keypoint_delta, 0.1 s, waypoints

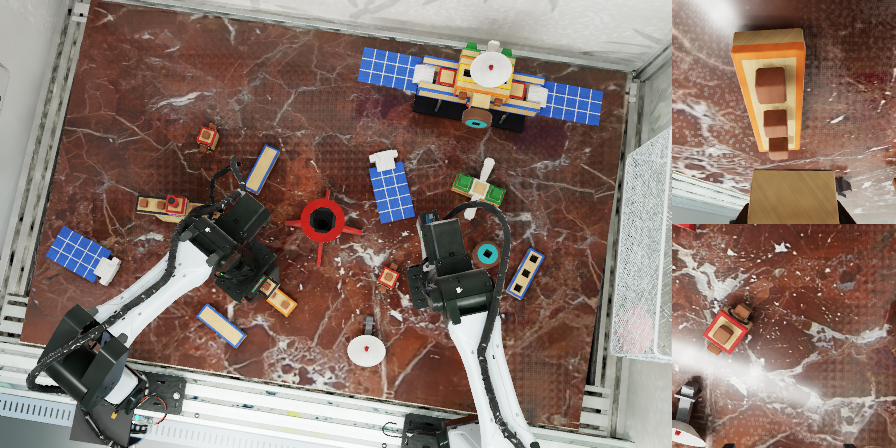R 161 1201 118, -4 98 18, 98 0 20, 47. L -122 1282 111, 39 88 -28, 62 -3 78, 31. Camera 1361, 0 98 17, 100 0 0

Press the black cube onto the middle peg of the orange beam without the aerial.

R501500500495501499504501501 L501508496480499467518495516
